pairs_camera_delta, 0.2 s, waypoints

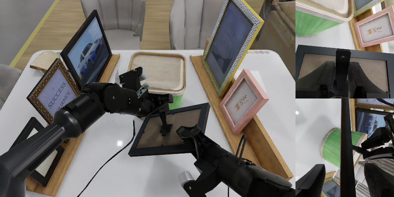R 102 106 548, -44 -23 87, -50 -74 -45, 56. L 32 27 614, 57 13 81, 82 -22 -54, 16. Camera 706, -1 -67 -75

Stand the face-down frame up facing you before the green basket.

R: position x=+3 y=+0 z=-1 rotation rx=+0.0 ry=+0.6 rz=+0.2 grip=+1 | L: position x=+0 y=+0 z=+0 rotation rx=+0.0 ry=-0.1 rz=+0.0 grip=-16
